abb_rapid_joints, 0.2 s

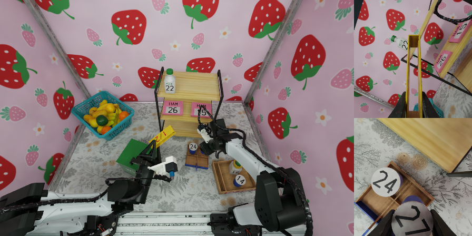R joints 11 85 53 -33 -10 -18, 329 -210 85, 39 25 -89, 52 -85 -1, 46. L joints -74 78 32 67 -58 85, 227 23 297, 95 -25 18, 6 -43 -90, 17. Camera -52 -59 791, 63 0 -77, -1 -100 0
T_ROB_R: MoveAbsJ [11.3,85.1,53.4,-33.2,-9.5,-17.8], vmax, fine, tool0;
T_ROB_R: g_MoveTo 46.1;
T_ROB_L: MoveAbsJ [-74.5,78.2,31.8,67.4,-57.8,84.9], vmax, fine, tool0;
T_ROB_L: g_MoveTo 17.3;

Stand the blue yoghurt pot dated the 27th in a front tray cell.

T_ROB_R: MoveAbsJ [11.1,79.6,58.4,-44.2,-11.0,-21.0], vmax, fine, tool0;
T_ROB_R: g_MoveTo 0.2;
T_ROB_L: g_MoveTo 0.0;
